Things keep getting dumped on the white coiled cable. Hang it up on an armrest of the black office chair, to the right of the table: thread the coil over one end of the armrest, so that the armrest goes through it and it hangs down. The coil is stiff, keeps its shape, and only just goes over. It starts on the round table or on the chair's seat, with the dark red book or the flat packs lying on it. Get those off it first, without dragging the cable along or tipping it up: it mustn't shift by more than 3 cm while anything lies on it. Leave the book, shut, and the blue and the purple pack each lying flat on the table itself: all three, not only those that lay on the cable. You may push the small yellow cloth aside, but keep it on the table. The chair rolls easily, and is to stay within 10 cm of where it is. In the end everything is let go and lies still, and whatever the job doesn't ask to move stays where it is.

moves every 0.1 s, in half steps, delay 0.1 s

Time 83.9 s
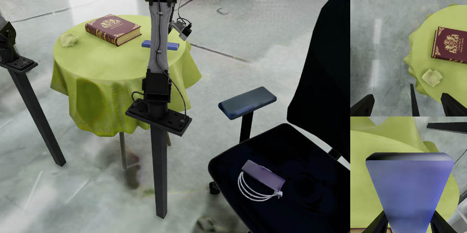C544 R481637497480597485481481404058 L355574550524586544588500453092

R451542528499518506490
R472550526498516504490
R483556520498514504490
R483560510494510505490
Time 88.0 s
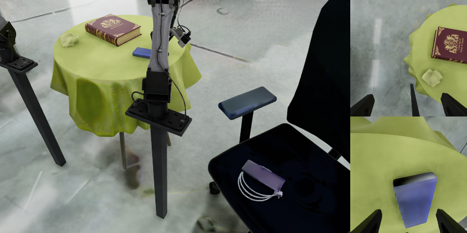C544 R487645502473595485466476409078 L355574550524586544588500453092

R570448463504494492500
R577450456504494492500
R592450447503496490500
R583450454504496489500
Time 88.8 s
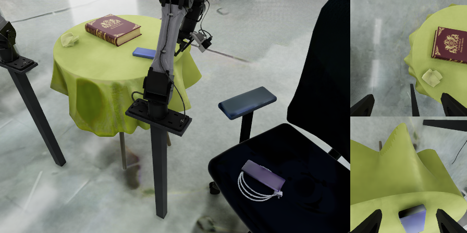C544 R507645493471595485463475411078 L355574550524586544588500453092

R577454446504494489500
R577454443504494489500
R583456434503494488500
R570456443503494488500
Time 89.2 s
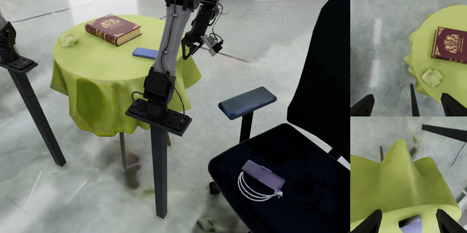C544 R517645487470595486461475412078 L355574550524586544588500453092

R571456441505494486500
R571456438505494486500
R578458430505494486500
R567456446507494485500
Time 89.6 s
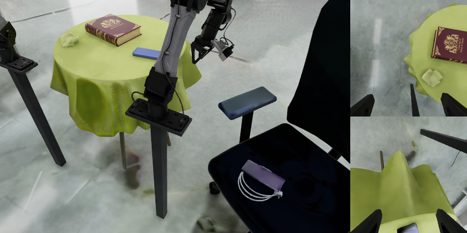C544 R527645479470595487459475412078 L355574550524586544588500453092

R567458443505494484505
R569460439505494484505
R577462433507496482500
R589464425509498481500
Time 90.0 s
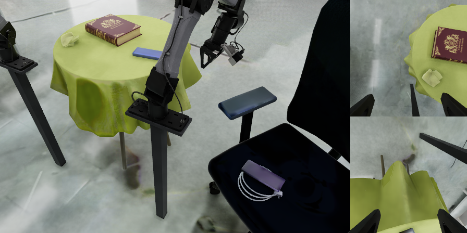C544 R535645472470595488457475413082 L355574550524586544588500453092

R589466422507496480500
R585466427507494480500
R583468427506494478500
R581470425506494478500
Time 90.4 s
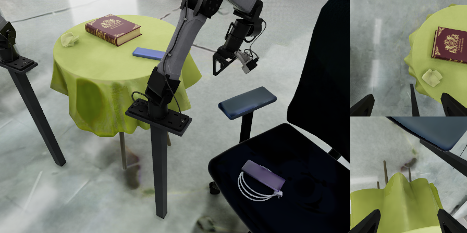C544 R547646462471595492452478415082 L355574550524586544588500453092

R582472422506496478500
R581474421505496476500
R578478420503496478500
R577482419503494478500
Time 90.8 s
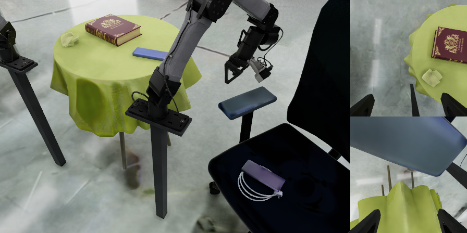C544 R557647451474596496448483416082 L355574550524586544588500453092

R559478439500492480500
R557486436500494480506
R557492433499494481506
R565500423500496483500
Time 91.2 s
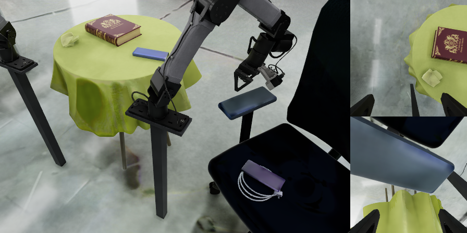C544 R564648444478598500446487417087 L355574550524586544588500453092

R555498430497496485500
R552508429495496486500
R554514428495494486500
R561520421497496485500
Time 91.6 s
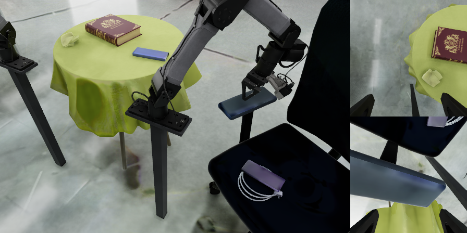C544 R570652435480598502444490418087 L355574550524586544588500453092

R553512431497496485500
R554514428495496484500
R554516428495494484500
R556526421497496485500
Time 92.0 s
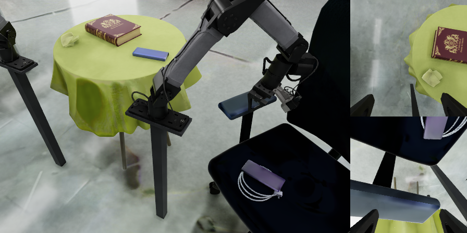C544 R576657426481598504441492419087 L355574550524586544588500453092

R548518430495496486500
R548518427495496486500
R552518429495494484500
R554528421495494484500
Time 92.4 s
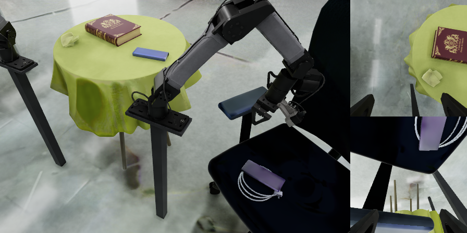C544 R579665417481598506440493421087 L355574550524586544588500453092

R547520433494496485500
R545522430494496485500
R547522428495494484500
R548532420495494484500
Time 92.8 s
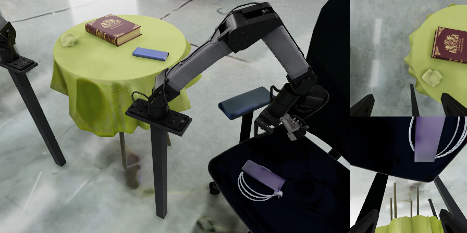C544 R581672409482598507438494422087 L355574550524586544588500453092

R541522430494496485500
R538526430494496485500
R536530431494496485500
R534538428495496486500
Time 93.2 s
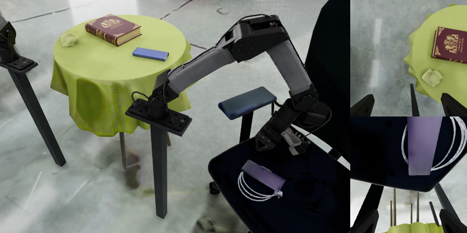C544 R582680401483598509437496423087 L355574550524586544588500453092

R531530435495496486500
R532522442495496486500
R536514454494494485500
R535514460494494485500
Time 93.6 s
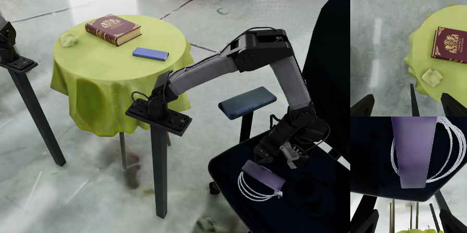C544 R582689394483598510436497423087 L355574550524586544588500453092

R532514462495494486500
R530506463493496488500
R531500465493496488500
R532496466493496488500
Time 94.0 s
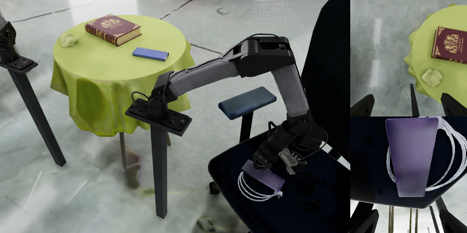C544 R581694393483598510436497423087 L355574550524586544588500453092

R532496466493496488500
R530498466492496489500
R527498465493496490500
R528494467493496490500
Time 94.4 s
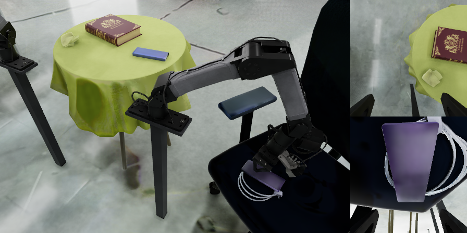C544 R581696392484598510436498423087 L355574550524586544588500453092

R529488469493496490500
R530482470492496489500
R530480473492496489500
R528480474493496490500
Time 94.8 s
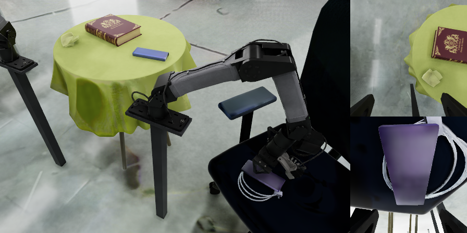C544 R582697391484598510436498423087 L355574550524586544588500453092

R528480474493496490500
R525480477493496490500
R517484480494498492500
R512484486495498496500
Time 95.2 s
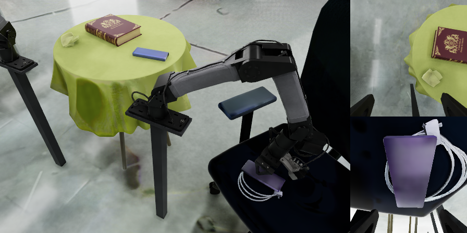C544 R584697389487599509437499422087 L355574550524586544588500453092

R511484492
R511484494
R509486498
R506488501
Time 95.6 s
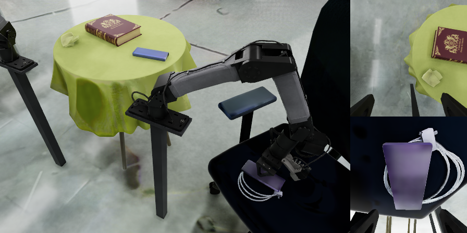C544 R584697388487599507438498422087 L355574550524586544588500453092

R506488501
R504488502
R501492502
R497496502
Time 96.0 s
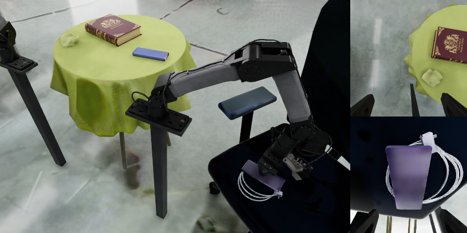C544 R586695388489599507438499422087 L355574550524586544588500453092

R494500502
R494502502
R495502504
R497502502
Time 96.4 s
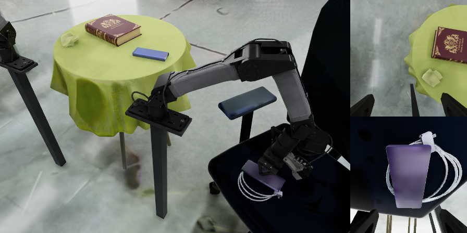C544 R585695388488599507438498422087 L355574550524586544588500453092

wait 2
R498524501
R500548500
R500564500
R497582500
R487588502
